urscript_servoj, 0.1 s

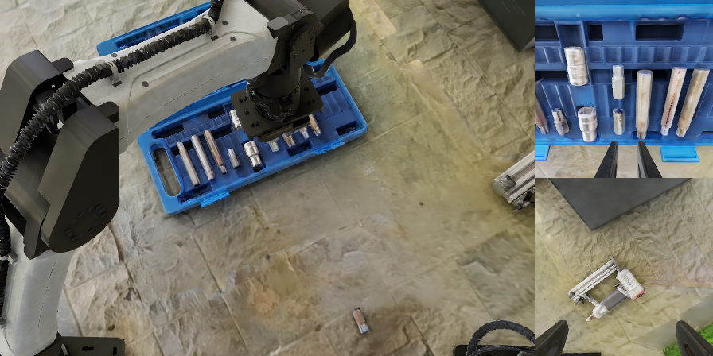R joints -41 90 111 -87 -18 -36, 277 -482 322, 48 -2 -87, -3 -100 1, 94. L joints -43 128 106 -69 0 -68, 313 14 62, -1 0 -100, 42 -91 0, 18. Camera -1 -2 716, 35 4 -94, 2 -100 -4
servoj([-0.7131, 1.5785, 1.9372, -1.5229, -0.3079, -0.6240]) # right
rq_move(0) # right
servoj([-0.7590, 2.2298, 1.8514, -1.1969, 0.0051, -1.1847]) # left
rq_move(208) # left

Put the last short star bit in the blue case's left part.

servoj([-0.9063, 2.1100, 1.7937, -1.2634, 0.0047, -1.3218]) # left
rq_move(209) # left
